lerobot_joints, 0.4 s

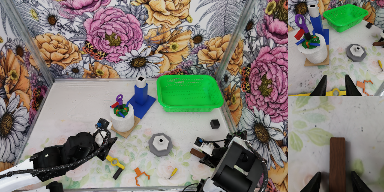R joints -40 81 34 -47 -29 -98, 186 -353 16, 26 41 -87, 85 -53 0, 51. L joints -63 49 44 -27 -21 -13, 188 72 232, 68 -55 -49, -62 -78 2, 31. Camera -145 -50 876, 65 -1 -76, -2 -100 0
{"right_j1.pos": -39.5, "right_j2.pos": 81.3, "right_j3.pos": 34.3, "right_j4.pos": -47.3, "right_j5.pos": -28.9, "right_j6.pos": -98.1, "right_grip.pos": 55, "left_j1.pos": -62.5, "left_j2.pos": 49.2, "left_j3.pos": 44.5, "left_j4.pos": -26.7, "left_j5.pos": -21.0, "left_j6.pos": -13.0, "left_grip.pos": 33}

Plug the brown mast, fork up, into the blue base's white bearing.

{"right_j1.pos": -39.4, "right_j2.pos": 81.3, "right_j3.pos": 34.3, "right_j4.pos": -46.8, "right_j5.pos": -28.9, "right_j6.pos": -97.7, "right_grip.pos": 51, "left_j1.pos": -62.5, "left_j2.pos": 49.2, "left_j3.pos": 44.5, "left_j4.pos": -26.7, "left_j5.pos": -21.0, "left_j6.pos": -13.0, "left_grip.pos": 33}
